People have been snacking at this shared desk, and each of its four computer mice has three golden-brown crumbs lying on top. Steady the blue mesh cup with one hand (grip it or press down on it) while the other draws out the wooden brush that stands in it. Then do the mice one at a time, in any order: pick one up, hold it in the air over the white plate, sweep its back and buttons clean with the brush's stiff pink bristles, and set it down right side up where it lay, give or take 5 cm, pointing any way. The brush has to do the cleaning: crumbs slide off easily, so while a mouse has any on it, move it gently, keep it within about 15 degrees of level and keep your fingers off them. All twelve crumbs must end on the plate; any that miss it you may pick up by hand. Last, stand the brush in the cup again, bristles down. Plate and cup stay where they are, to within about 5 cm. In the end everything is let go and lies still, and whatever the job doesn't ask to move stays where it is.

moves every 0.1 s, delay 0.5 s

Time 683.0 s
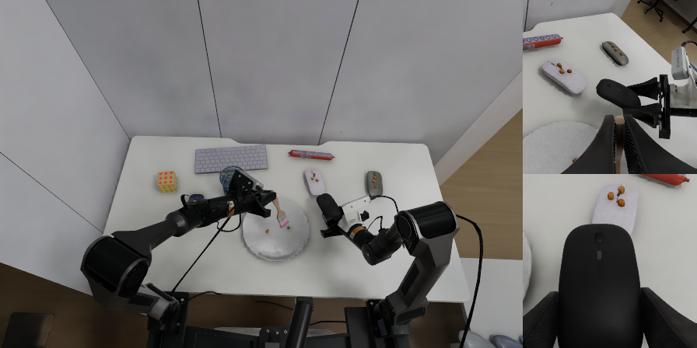C560 R561743352471559575593501536055 L510702346581540542557454432005

R508527501500503500490 L499503498
R506515500500502500525 L499504498
R505509500500502500525 L499503499
R505505500500502500520 L499502499
R504505499
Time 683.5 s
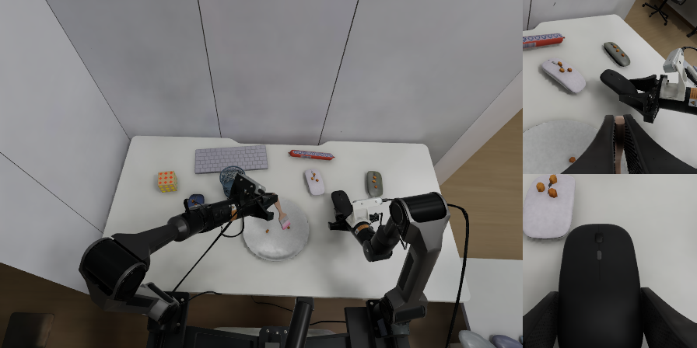C560 R571752356484560579598501519055 L511703345580540544559454434005

R504505498
R505505498
R504504498
R503494492499501500500
R501484486498500499500
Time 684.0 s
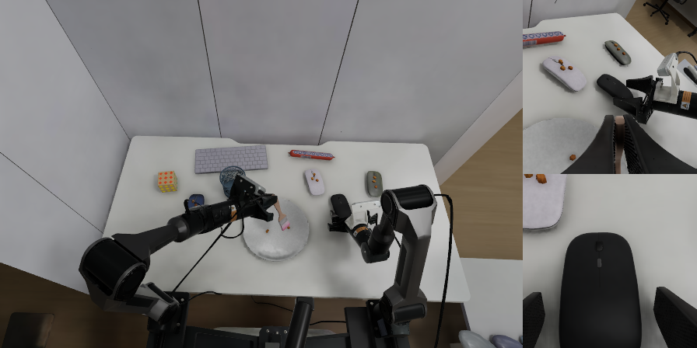C560 R572753357484559579598501519079 L510704344580541544559454434005

R505474488498501500500
R510471491497502500500
R519481503496505500500
R527490513496508499500
R529496520496508499500
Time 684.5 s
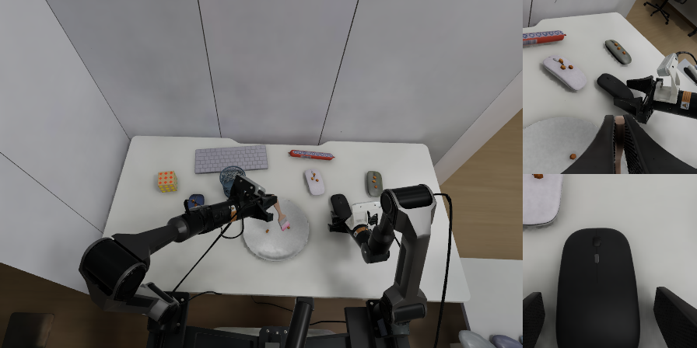C560 R572750356485558580598501518079 L510704344580541544559454434005

R532496523497508500500
R534497522498509500500
R535498520498509500500
R526499514498506499500
R524501510497505499500
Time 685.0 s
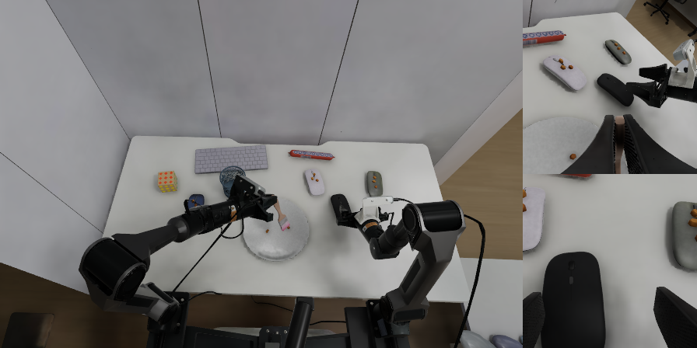C560 R581743359492560580600501508079 L510704344580541544559454434005

R521504507496504499500
R521505506496504499500
R517505505496504500500
R514506503496503500500
R511506502497502500500
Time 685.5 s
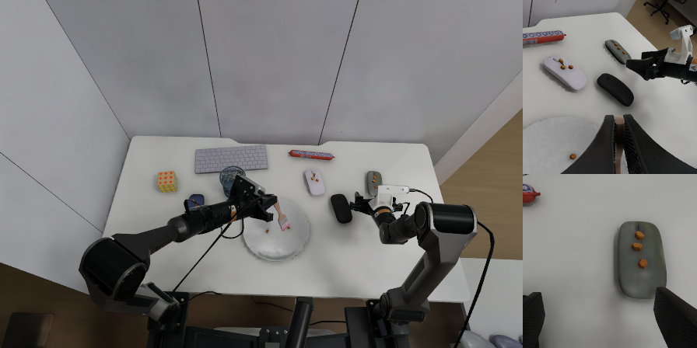C560 R595741368503559581600501495079 L510704344580541544559454434005

R506506499497501499500
R503507500497500499500
R502508502497500500500
R503509503
R504509504
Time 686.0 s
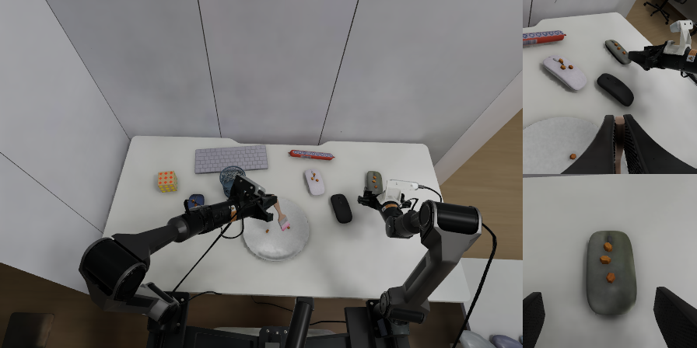C560 R602741371508559580599501489079 L510704344580541544559454434005

R503508503
R501506501
R500504499
R499503499
R499503499
